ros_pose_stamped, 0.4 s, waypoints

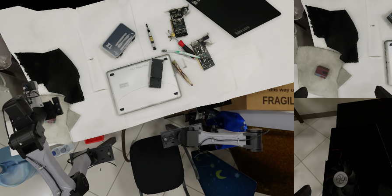R 117 -353 126, 85 5 -53, -1 -99 -12, 91. L 274 281 633, 49 2 -87, 1 -100 -2, 92. Camera 144 -79 1554, 6 -2 -100, -23 -97 0
right_pose: {position: {x: 0.1171, y: -0.3529, z: 0.1259}, orientation: {x: -0.873, y: 0.035, z: -0.484, w: 0.050}}
right_gripper: {position: 0.0910}
left_pose: {position: {x: 0.2739, y: 0.2810, z: 0.6333}, orientation: {x: -0.968, y: 0.000, z: -0.252, w: 0.012}}
left_gripper: {position: 0.0920}

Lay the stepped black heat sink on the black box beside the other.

right_pose: {position: {x: 0.0519, y: -0.4413, z: 0.2577}, orientation: {x: -0.883, y: 0.150, z: -0.445, w: -0.010}}
right_gripper: {position: 0.0920}
left_pose: {position: {x: 0.2738, y: 0.2810, z: 0.6335}, orientation: {x: -0.968, y: 0.000, z: -0.252, w: 0.012}}
